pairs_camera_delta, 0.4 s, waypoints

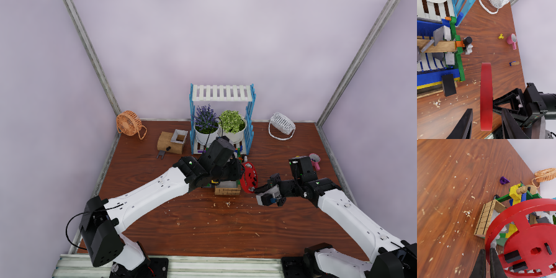R 183 195 778, -78 22 58, -27 -96 1, 6. L 105 111 738, 62 11 77, 78 -22 -59, 34. Camera 882, 0 -63 -77

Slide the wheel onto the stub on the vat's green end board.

R: position x=+1 y=+1 z=+1 rotation rx=-0.3 ry=+0.4 rz=+0.0 grip=-6 | L: position x=+13 y=+5 z=+14 rotation rx=-0.9 ry=+0.0 rz=+0.0
